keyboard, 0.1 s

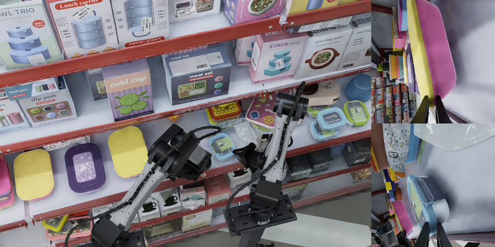R 187 1513 796, -62 57 54, 44 82 -36, 12. L -125 1495 737, -83 43 35, 46 89 0, 11. Camera 1562, 0 85 52, 100 0 0

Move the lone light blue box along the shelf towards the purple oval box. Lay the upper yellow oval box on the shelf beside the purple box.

R> x12 L> r1 x11
